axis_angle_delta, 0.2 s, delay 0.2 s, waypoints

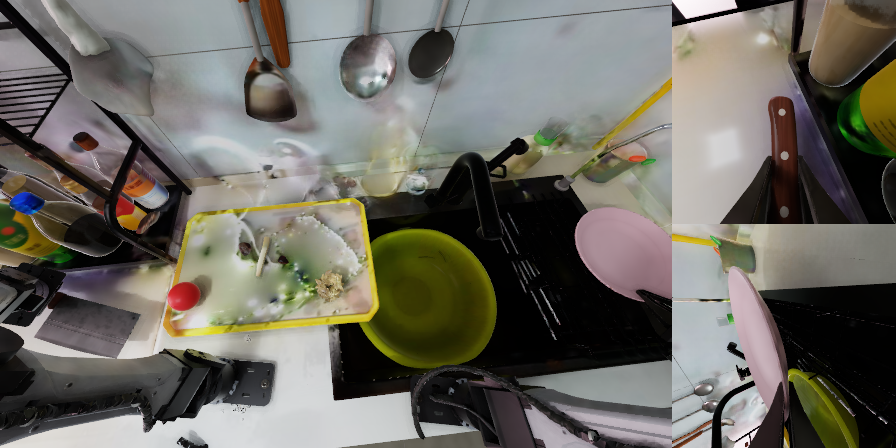R 192 -548 75, 85 15 -50, -50 -7 -86, 5. L 125 637 64, 10 70 -71, 99 -14 0, 26. Camera 66 -9 551, 46 7 -88, 7 -100 -4

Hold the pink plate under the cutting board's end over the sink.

right position: 0.0 0.0 0.0; rotation: -0.88 -0.43 0.19 0.9; gripper: 0.0
left position: 0.2 -0.1 1.0; rotation: 0.85 -0.14 -0.51 2.0; gripper: 0.0
